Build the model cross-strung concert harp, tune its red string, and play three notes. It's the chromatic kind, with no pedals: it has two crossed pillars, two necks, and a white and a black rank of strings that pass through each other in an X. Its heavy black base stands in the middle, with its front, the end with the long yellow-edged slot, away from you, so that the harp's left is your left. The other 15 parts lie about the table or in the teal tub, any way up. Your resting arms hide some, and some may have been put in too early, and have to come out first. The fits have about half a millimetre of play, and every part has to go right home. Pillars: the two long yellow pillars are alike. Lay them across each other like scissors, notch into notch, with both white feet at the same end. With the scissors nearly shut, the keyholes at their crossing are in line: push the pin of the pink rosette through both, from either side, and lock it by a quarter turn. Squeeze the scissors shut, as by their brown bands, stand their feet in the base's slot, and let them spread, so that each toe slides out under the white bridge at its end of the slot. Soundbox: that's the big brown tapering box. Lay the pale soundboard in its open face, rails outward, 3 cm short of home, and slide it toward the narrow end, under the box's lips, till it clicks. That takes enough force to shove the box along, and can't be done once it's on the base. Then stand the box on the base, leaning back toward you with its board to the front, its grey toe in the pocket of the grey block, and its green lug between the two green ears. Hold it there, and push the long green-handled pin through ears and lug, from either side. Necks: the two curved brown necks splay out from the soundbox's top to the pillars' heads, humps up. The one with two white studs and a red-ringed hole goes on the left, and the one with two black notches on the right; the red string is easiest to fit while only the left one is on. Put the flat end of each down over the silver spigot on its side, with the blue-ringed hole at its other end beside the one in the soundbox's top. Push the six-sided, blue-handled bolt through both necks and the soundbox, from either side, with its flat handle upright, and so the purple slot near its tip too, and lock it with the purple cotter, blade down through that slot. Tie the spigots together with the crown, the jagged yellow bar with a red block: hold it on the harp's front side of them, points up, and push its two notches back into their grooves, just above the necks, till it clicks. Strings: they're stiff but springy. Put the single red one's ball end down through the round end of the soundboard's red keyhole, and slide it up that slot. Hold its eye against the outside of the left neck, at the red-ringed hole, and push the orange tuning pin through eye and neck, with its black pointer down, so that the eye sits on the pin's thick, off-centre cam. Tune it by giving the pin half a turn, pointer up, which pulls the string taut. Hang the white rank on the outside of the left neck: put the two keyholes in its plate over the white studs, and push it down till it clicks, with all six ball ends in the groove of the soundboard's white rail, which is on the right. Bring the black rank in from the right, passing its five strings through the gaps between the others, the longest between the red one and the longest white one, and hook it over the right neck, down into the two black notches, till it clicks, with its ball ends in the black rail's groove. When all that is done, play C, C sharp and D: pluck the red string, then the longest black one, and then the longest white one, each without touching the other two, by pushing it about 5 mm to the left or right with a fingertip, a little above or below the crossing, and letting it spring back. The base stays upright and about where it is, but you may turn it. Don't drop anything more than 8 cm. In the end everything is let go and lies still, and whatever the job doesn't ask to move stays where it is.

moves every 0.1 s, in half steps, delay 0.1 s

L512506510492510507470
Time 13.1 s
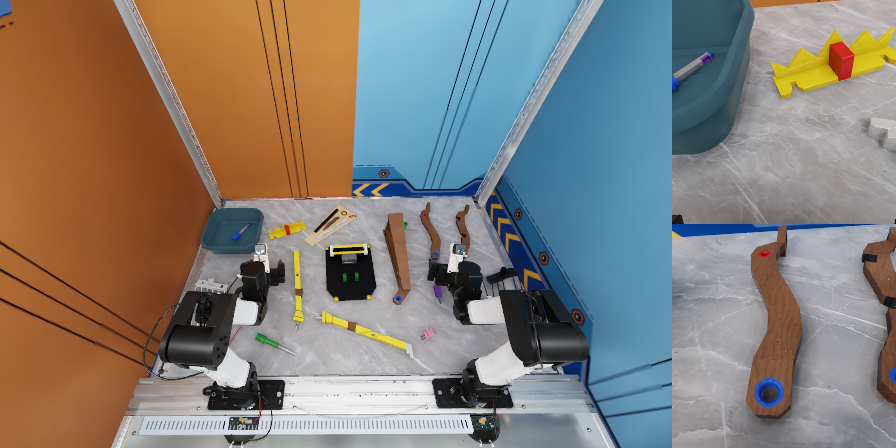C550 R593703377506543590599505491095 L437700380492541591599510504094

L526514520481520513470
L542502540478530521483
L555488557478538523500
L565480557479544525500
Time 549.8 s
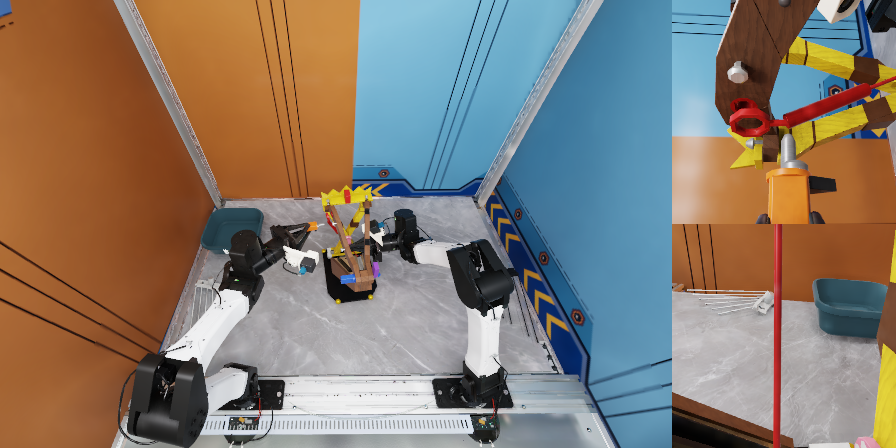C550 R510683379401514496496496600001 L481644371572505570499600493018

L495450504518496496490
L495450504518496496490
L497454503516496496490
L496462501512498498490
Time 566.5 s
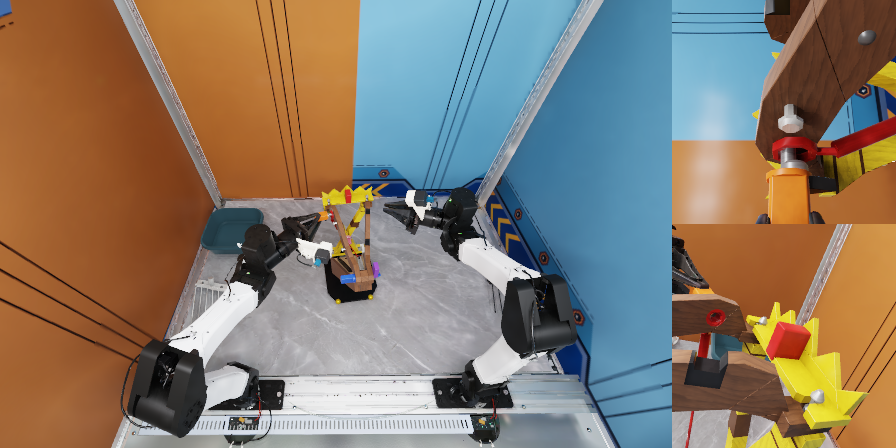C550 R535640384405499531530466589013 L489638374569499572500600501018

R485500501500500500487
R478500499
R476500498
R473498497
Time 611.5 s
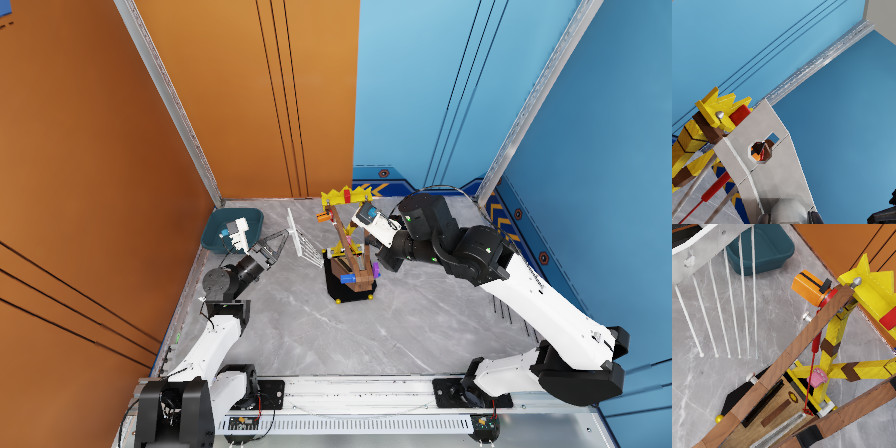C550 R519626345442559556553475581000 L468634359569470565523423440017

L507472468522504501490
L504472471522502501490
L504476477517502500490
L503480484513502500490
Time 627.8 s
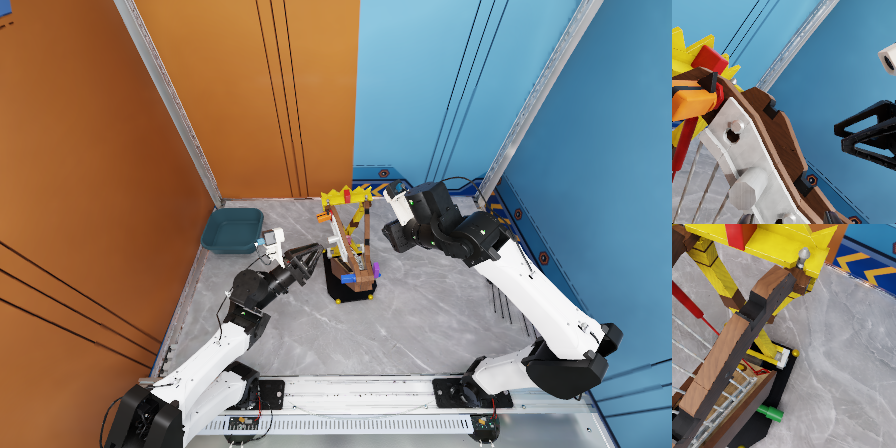C550 R537633360472568568589493544051 L488638352576481562541440431031

R574530533485556505500 L510520492489498557500
R575528530487556505500 L510520492490496559500
R574526528489556504500 L512516491492496560500
R575526526489558504500 L511514494492494560500
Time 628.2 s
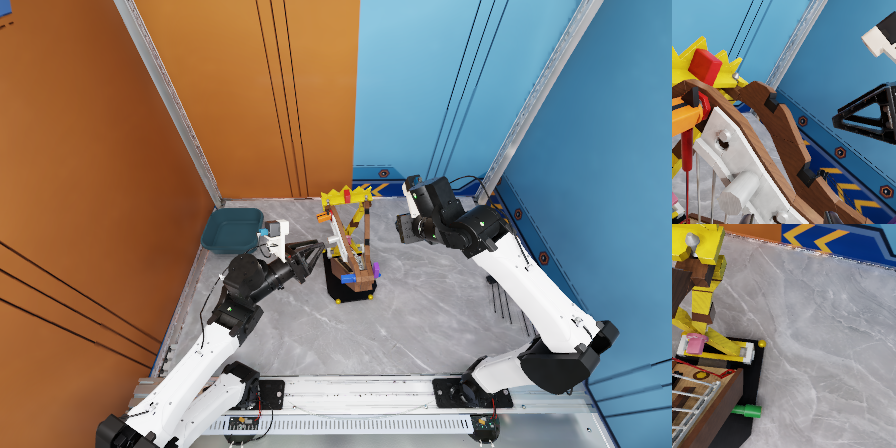C550 R548636365487571569598499519051 L489633350577498563555453431031

R578526523489558504500 L509516497495492562500
R580524520491558503500 L510520498493490562500
R583522517492558503500 L511526502493490562500
R582522515492558503500 L511526502493490562500
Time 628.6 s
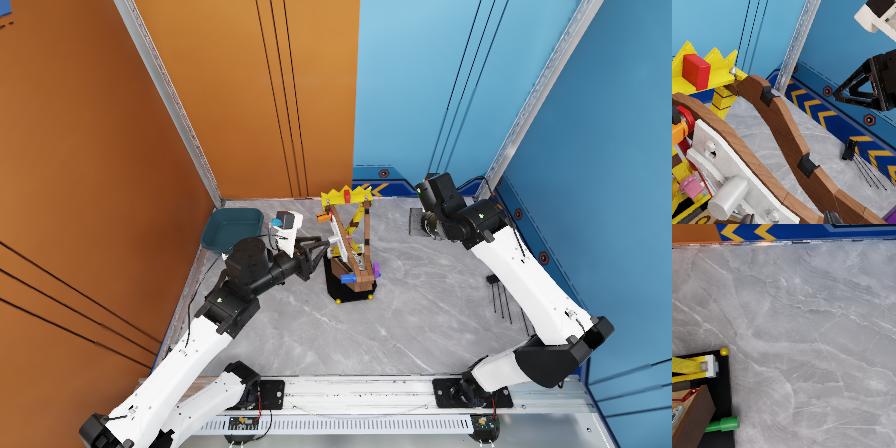C550 R558639369503574568600503492051 L492628348574516565566470431031

R582528515492558501500 L512522504493490562500
R580534516491558499500 L512520504495490562500
R577546519487558494500 L512518504495490562500
R576554521485556493500 L513518506495488563500
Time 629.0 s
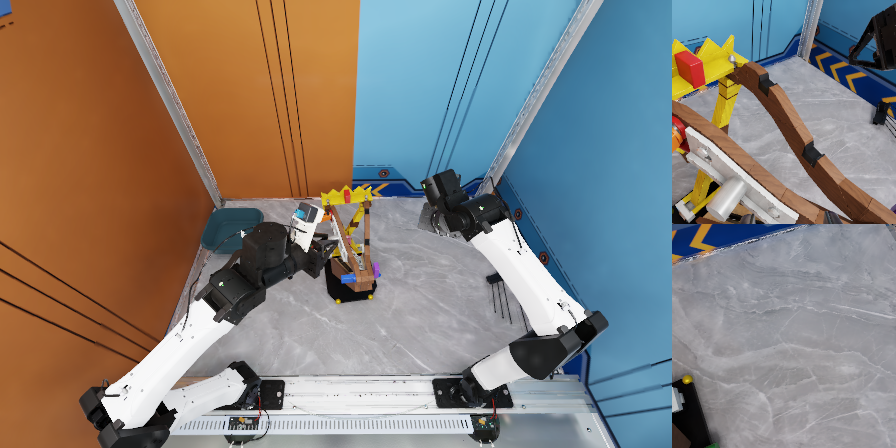C550 R569643372518576563594506465051 L497625347567534566573488433031

R576564521483556489500 L515518507495488562500
R576568517483556487500 L518516508497488561500
R558548507487540488500 L505524509496490548500
R559546504486540486500 L506524506498492541500
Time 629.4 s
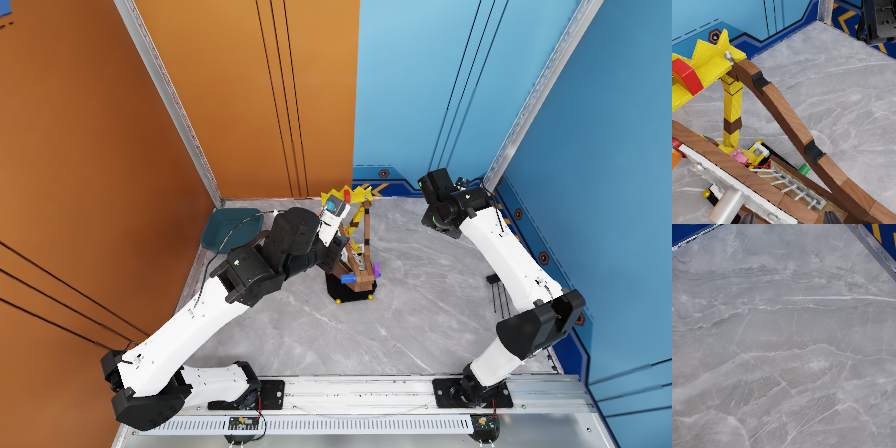C550 R578652377534579550582501442051 L503622347555549567575507434031

R565548504486544486500 L508520504499494539500
R556540501488536485500 L511514502500496530500
R561552499485538482500 L516510503501498525500
R566554495485542482500 L515514501499498522500
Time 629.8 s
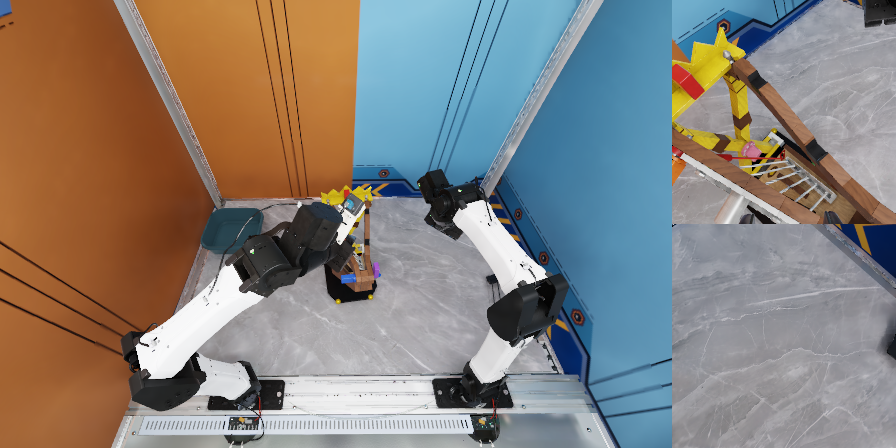C550 R585659380544580541570497429051 L506622347547555569573518435031

R559544491485536482500 L515510501500498517500
R567552491482538481500 L509514501498498513500
R570550487484540478500 L499518504498496511500
R561536486486534480500 L499516504497496510500
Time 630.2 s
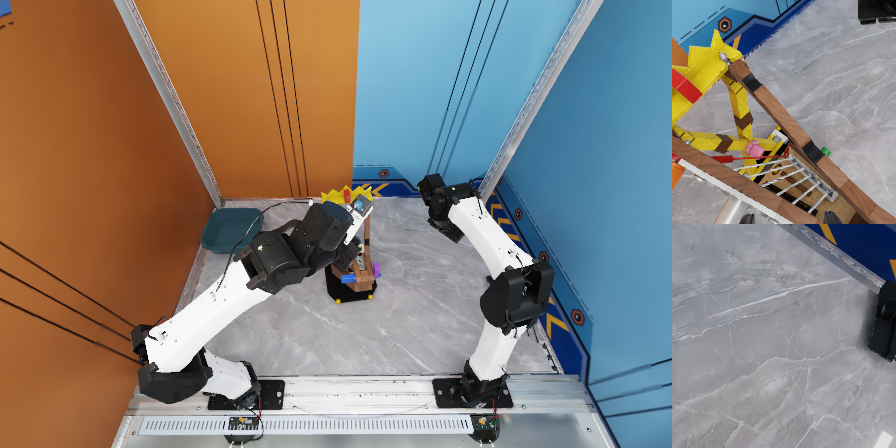C550 R591666381552580530558492419051 L508621347545557569572522434031

R569542484485536478500 L501514504498498507500
R570546483485538476500 L503514503498498507500
R562538482485532478500 L503514503498498505500
R568544477482534475500 L503512501
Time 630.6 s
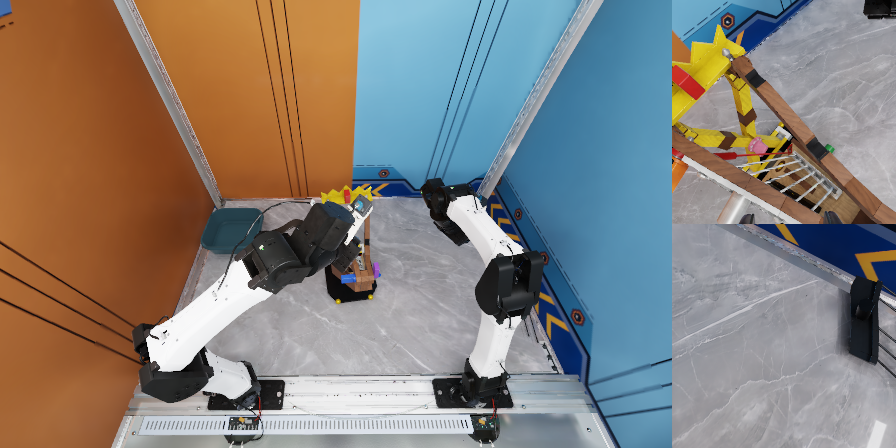C550 R600674382561578516541487409051 L508622347543558569572524435031

R571546474482536473500 L501506502
R563536475482532475500
R570540470482532473500
R569538466481532471500
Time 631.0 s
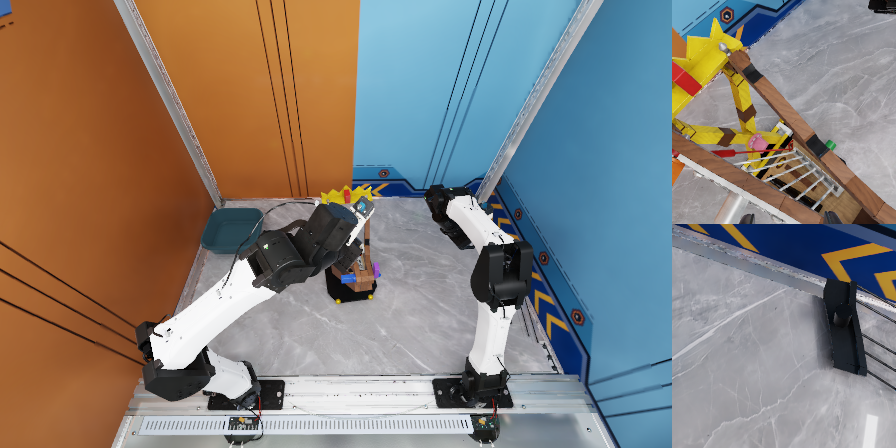C550 R608682382567574504524483404051 L508624347542559569572525435031

R564532466482528473500
R560534465478526474500
R552526466478520476500
R545520466478518476500
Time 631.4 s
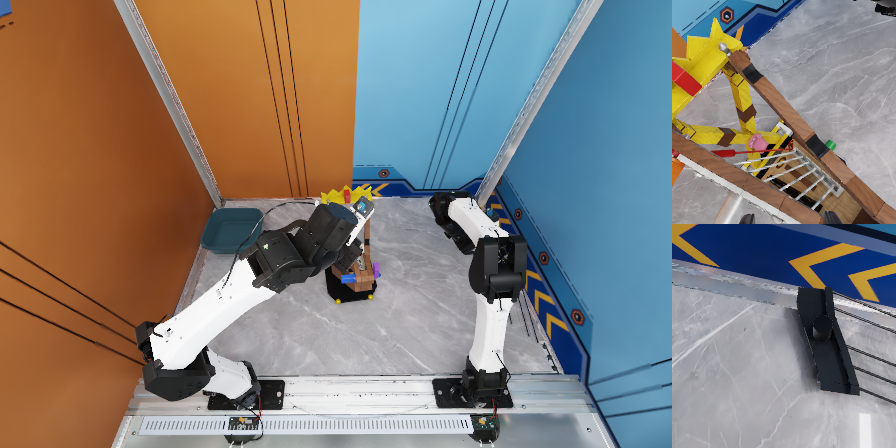C550 R616689380572569492508480402051 L508624347542559569572525435031

R542514468477514478500
R533508469478510480500
R530506470477506483500
R525504470477504485500
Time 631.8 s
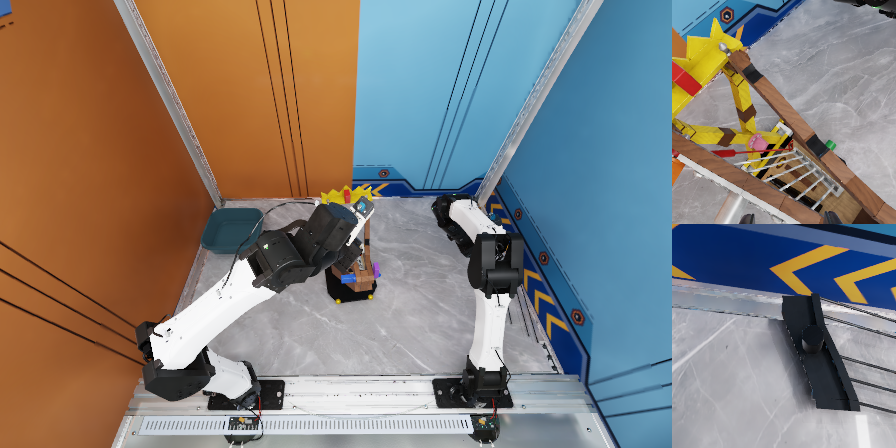C550 R620692379574566485499479402051 L508624347542559569572525435031

R525506470476504485500
R525508470473504484500
R525510470473504484500
R523508470474504486500
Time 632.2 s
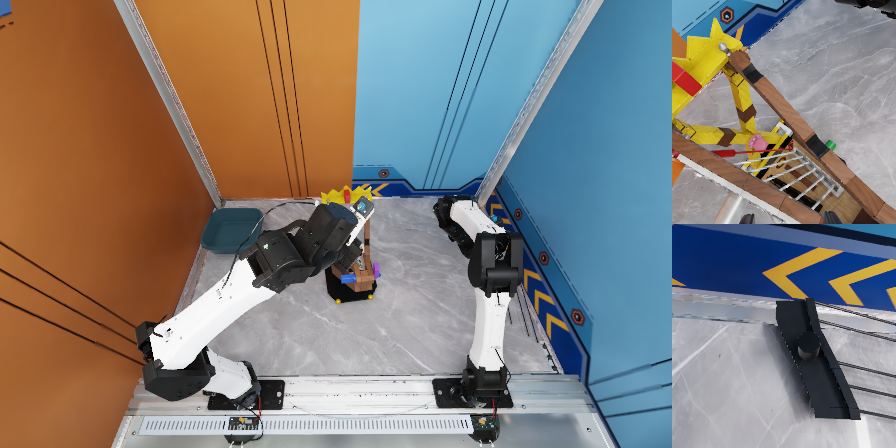C550 R622694379574565482496479402051 L508624347542559569572525435031

R519500472476502487500
R516494473476500487500
R514492474477498489500
R512492474477498489500
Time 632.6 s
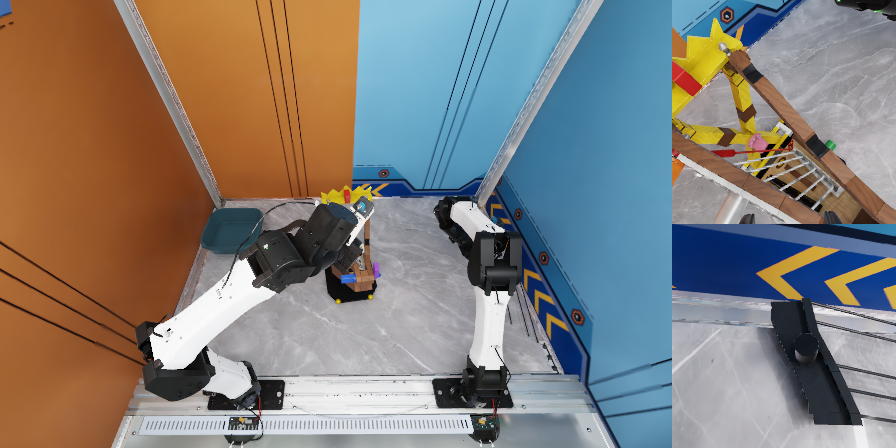C550 R623695378574564480493478403051 L508624347542559569572525435031

R512494474477498489500
R510494475478498491500
R507494478481498494500
R504492482486500497500
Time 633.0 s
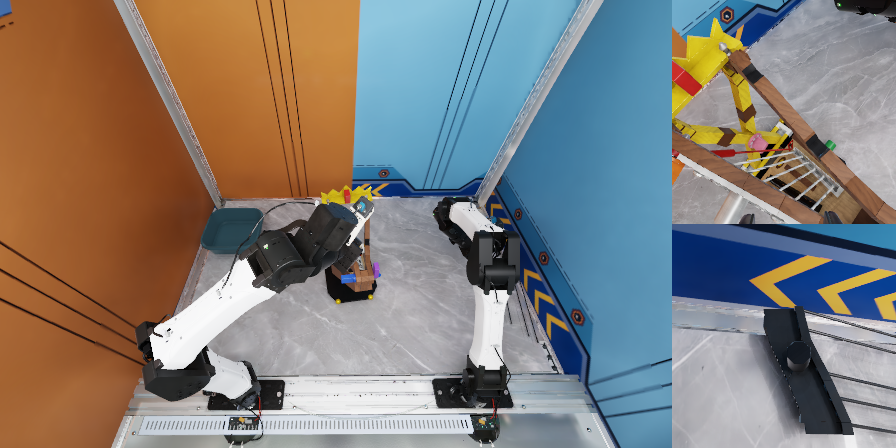C550 R624695377577560478493473404051 L508624347542559569572525435031

R502492489493500498500
R502496493
R501500496
hold
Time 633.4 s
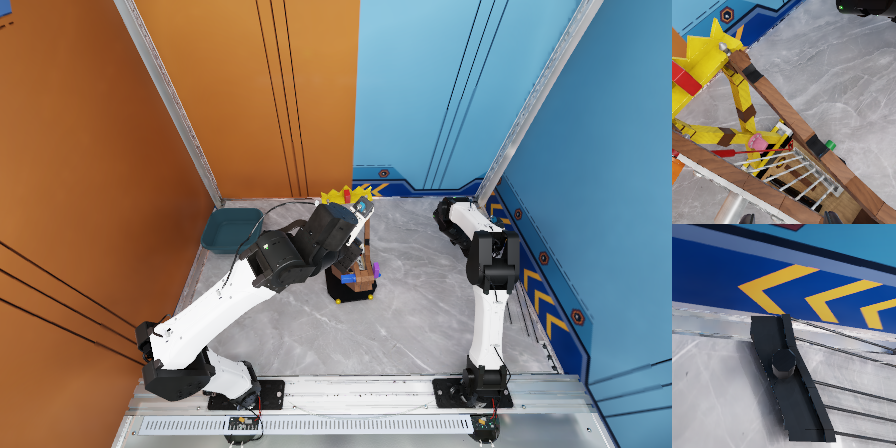C550 R625694375578558475493469405051 L508624347542559569572525435031

hold
hold
hold
hold
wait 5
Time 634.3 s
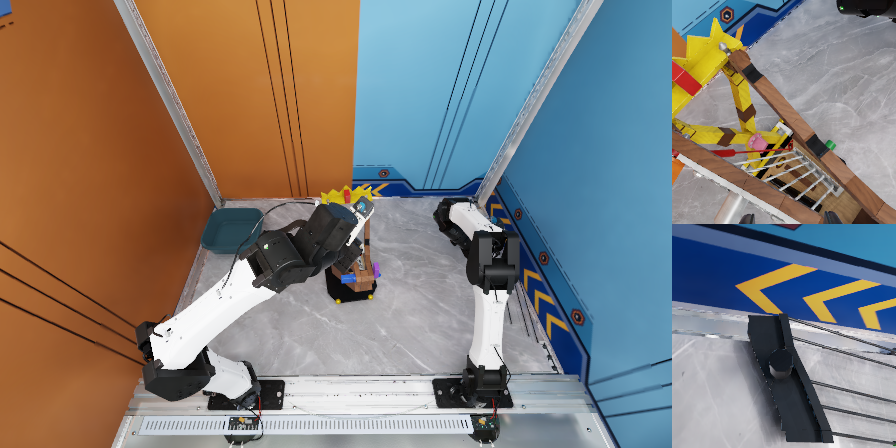C550 R625695375578557475493468406051 L508624347542559569572525435032

hold
R514514503504498501500
R532526505506496500500
R547534500506498500500
R556524501510496498500
R550510503512496498500
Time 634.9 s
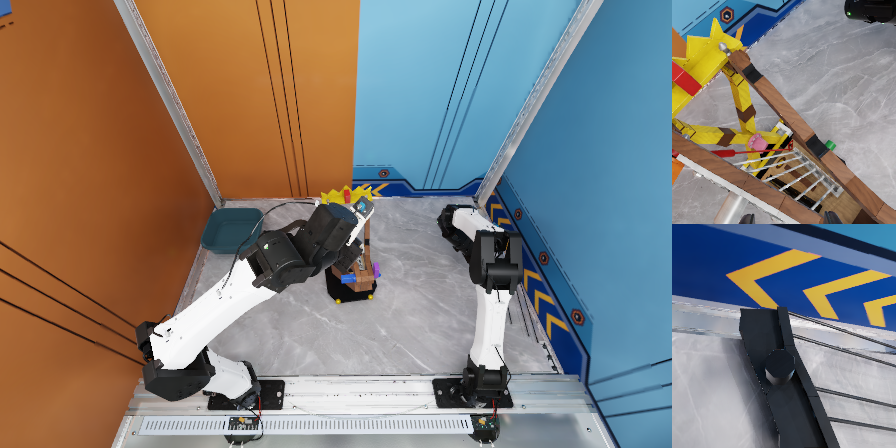C550 R628701373577558473492466406051 L508624348542559569572525435032

R542500504509496497500
R532494512509494497500
R526494512509494495500
R524492508507494495500
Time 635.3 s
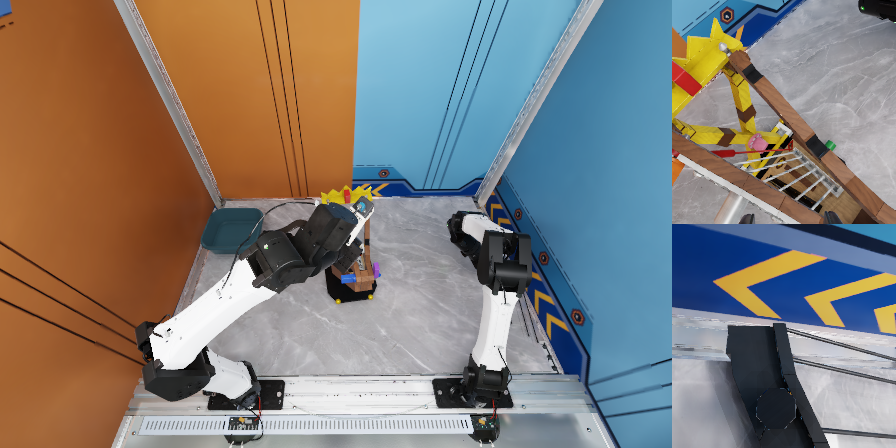C550 R636706370576559472491466406051 L508624347542559569572525435032

R525490510509496495500
R525488510509496495500
R523486511509496495500
R519484510507496495500
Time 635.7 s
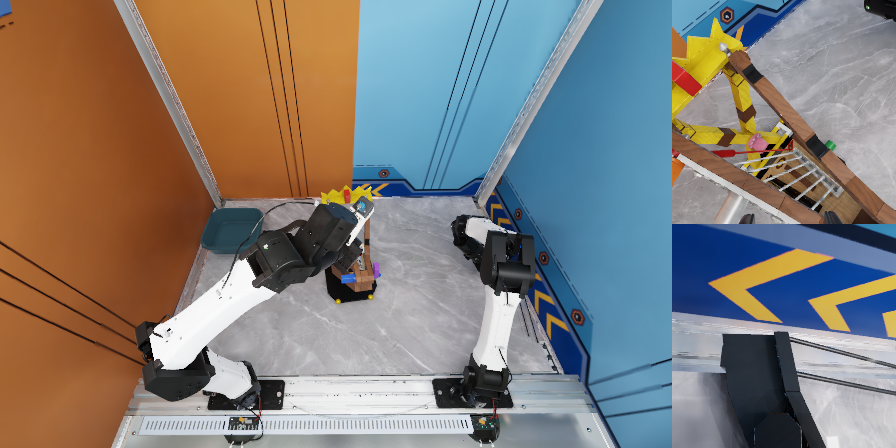C550 R639709369576559473492467406051 L508624347542559569572525435032

R516484509507496495500
R517486506505496496500
R516486503505496496500
R513482506507498495500
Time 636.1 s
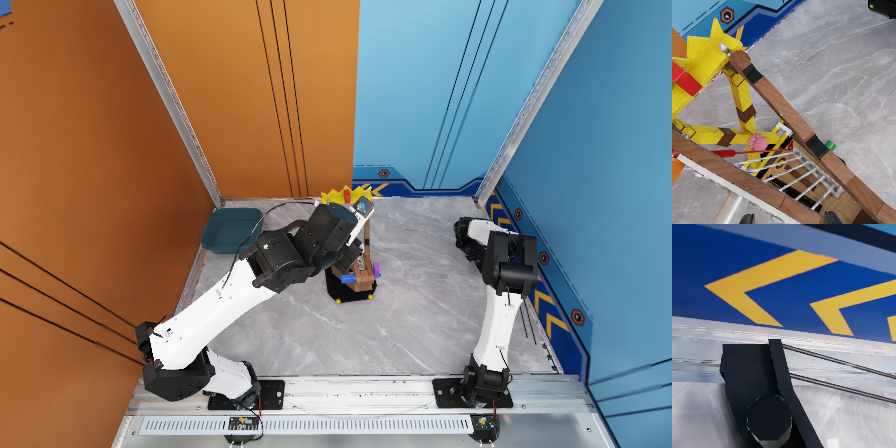C550 R641710369576559473492466406051 L508624347542559569572525435032

R510480509507498495500
R507480512507498495500
R505478513507496495500
R505478513507496495500
R505478513507498495500
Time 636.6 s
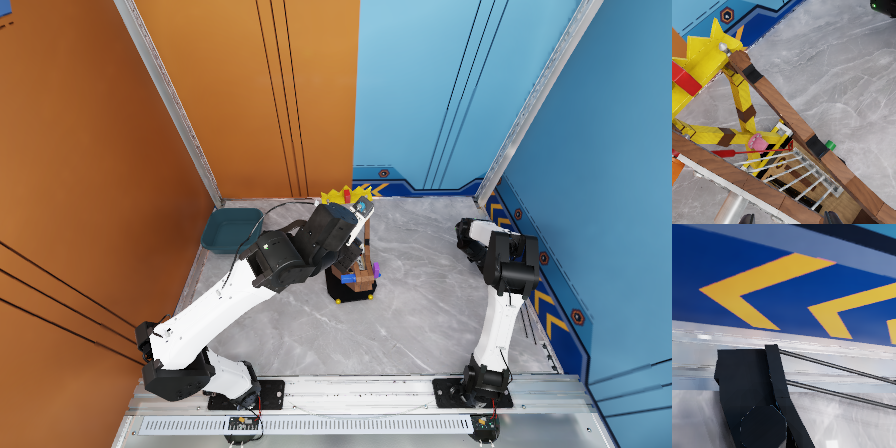C550 R642710368576559473492467406051 L508624347542559569572525435032

R503480509505498496500
R503486508
R502490506
R501494504
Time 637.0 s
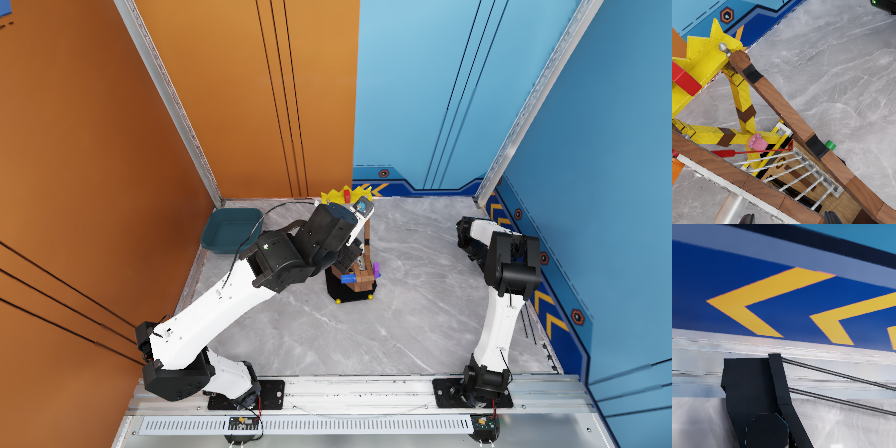C550 R642708369577558474493468405051 L508624347542559569572525435032

R499496504
R499498504
hold
hold
hold
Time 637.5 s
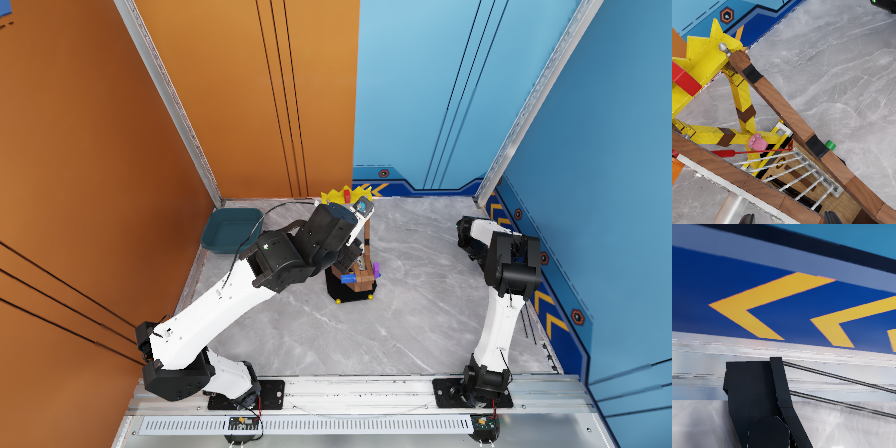C550 R642708369578558475493469405051 L508624347542559569572525435032

hold
hold
hold
hold
R499502498500500500460
